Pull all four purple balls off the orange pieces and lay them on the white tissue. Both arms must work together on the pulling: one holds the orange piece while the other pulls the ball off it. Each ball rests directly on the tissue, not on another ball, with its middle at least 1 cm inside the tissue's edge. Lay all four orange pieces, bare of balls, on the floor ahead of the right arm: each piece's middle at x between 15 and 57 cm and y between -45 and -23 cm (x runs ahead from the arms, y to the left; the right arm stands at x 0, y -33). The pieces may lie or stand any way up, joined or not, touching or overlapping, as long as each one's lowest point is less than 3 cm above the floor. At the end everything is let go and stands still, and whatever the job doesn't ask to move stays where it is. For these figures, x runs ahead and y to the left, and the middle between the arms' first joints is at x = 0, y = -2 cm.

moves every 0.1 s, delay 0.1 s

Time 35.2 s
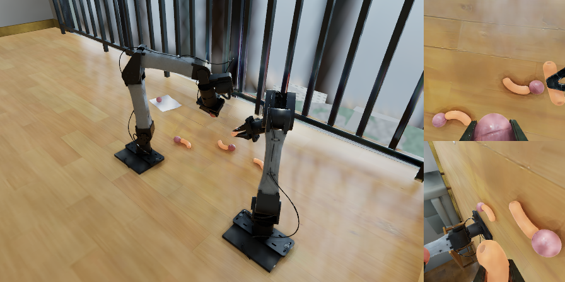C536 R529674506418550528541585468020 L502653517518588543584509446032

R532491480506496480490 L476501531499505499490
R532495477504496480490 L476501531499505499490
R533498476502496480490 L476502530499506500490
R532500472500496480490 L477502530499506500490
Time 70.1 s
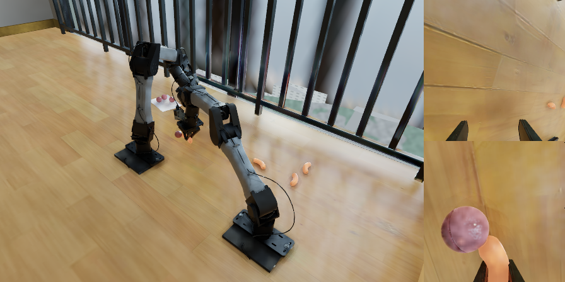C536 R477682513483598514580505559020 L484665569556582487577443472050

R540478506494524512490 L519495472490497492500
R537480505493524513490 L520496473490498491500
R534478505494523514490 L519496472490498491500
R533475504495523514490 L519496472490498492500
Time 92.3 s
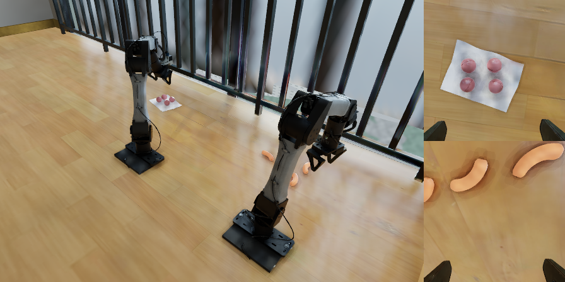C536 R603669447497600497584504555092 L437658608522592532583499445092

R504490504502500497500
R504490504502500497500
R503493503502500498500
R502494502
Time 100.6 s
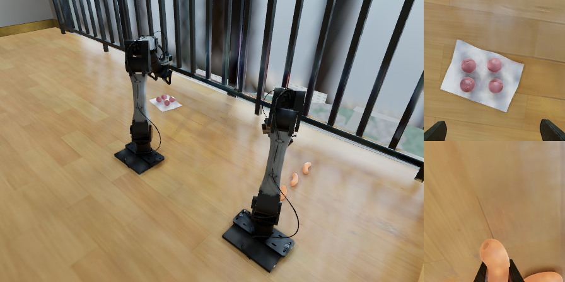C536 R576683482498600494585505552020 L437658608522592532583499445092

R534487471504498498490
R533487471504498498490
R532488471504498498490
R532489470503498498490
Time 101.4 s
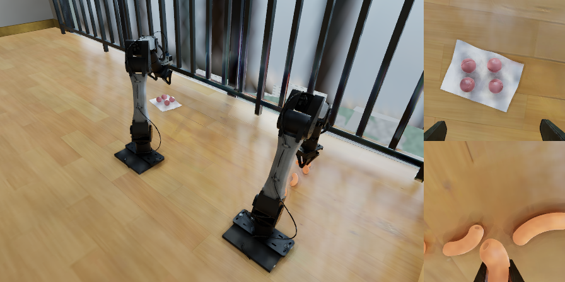C536 R596683461497600496586505552020 L437658608522592532583499445092

R529500472503497497490
R528507474503497497490
R523509477502497498490
R514518484
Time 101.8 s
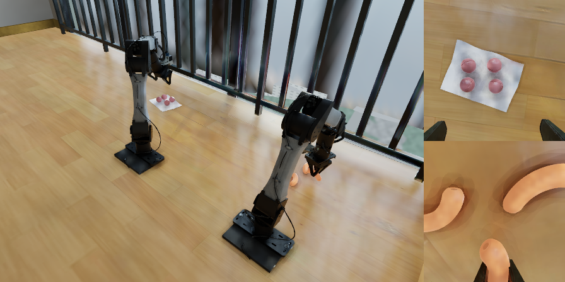C536 R605687453498600498585502552020 L437658608522592532583499445092

R507529492
R501523495
R499514494498500502490
R500504496
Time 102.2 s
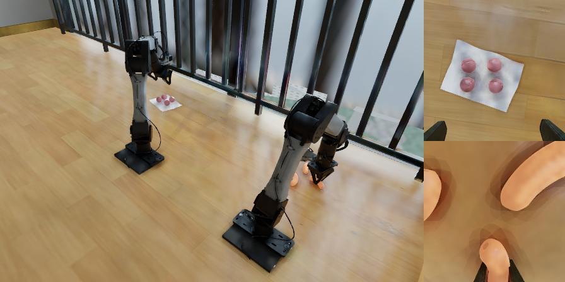C536 R606694451500600499584501555020 L437658608522592532583499445092

R502501497
R502501497
R502501497
R502501497
R501501498500501500519
R501501499500501500519
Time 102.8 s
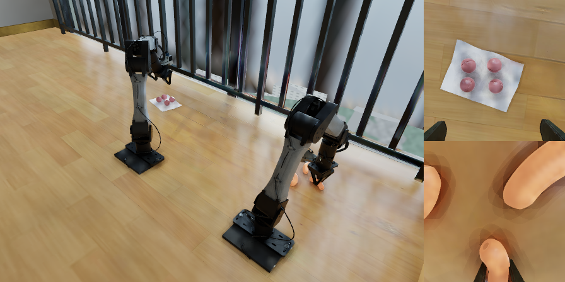C536 R606694451500600499584501554022 L437658608522592532583499445092

R500501499500500500515
hold
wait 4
R500479500
R500457500
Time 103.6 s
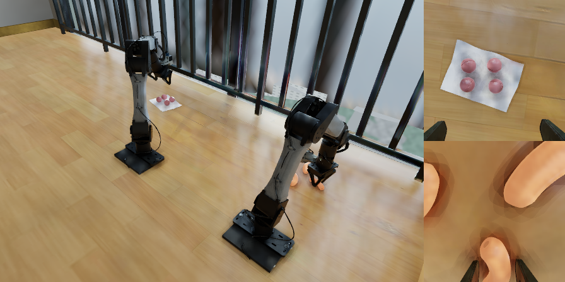C536 R605694450498600498584503554037 L437658608522592532583499445092

R504438504501500498533
R513424512506500494533
R513427513507500493537
R511436510506500493522
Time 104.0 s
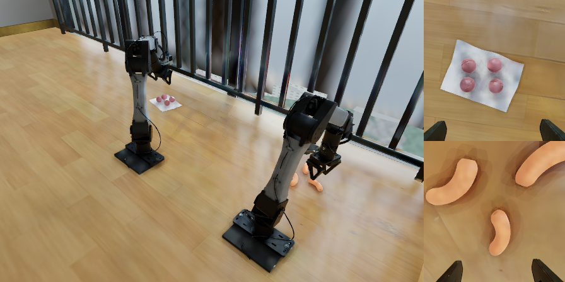C536 R605677449495600494584507554082 L437658608522592532583499445092

R507457508505500494510
R506472506505500495500
R504481504504500496500
R504482504504500496500
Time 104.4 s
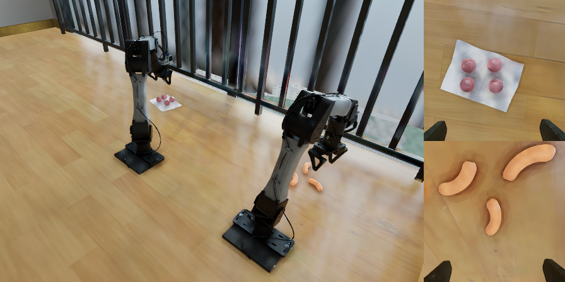C536 R606671450496600495584506554092 L437658608522592532583499445092

R504482504504500496500
R504482504504500496500
R503484504503500496500
R502490502502500497500
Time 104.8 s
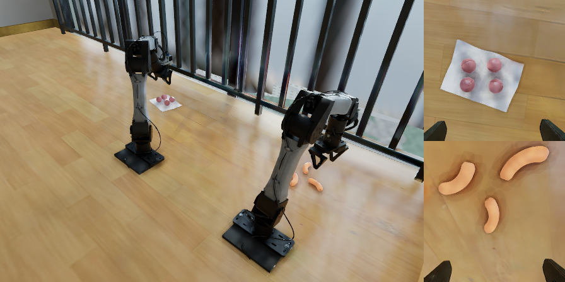C536 R607667451499600498584502554092 L437658608522592532583499445092

R500496501
hold
hold
hold
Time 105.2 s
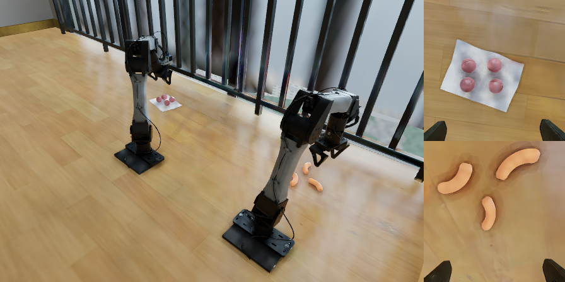C536 R607666451500600499584501554092 L437658608522592532583499445092

hold
hold
hold
hold
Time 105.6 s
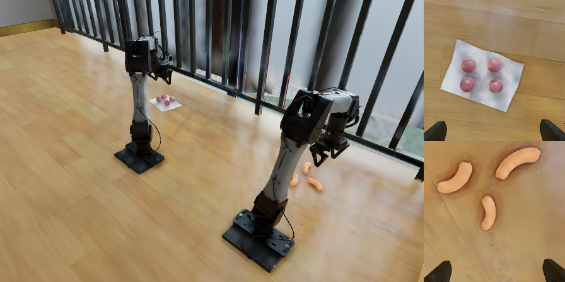C536 R607666451500600499584501554092 L437658608522592532583499445092

hold
hold
hold
hold
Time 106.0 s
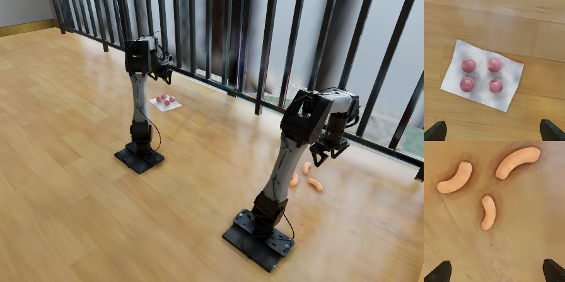C536 R607666451500600499584501554092 L437658608522592532583499445092

hold
hold
hold
hold
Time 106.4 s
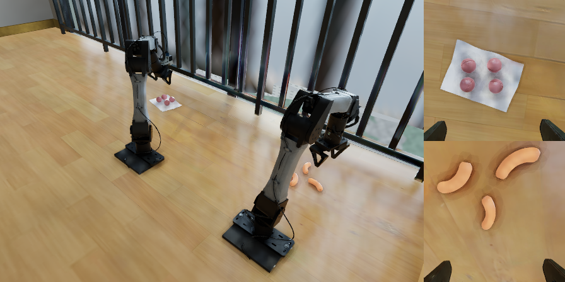C536 R607666451500600499584501554092 L437658608522592532583499445092

done
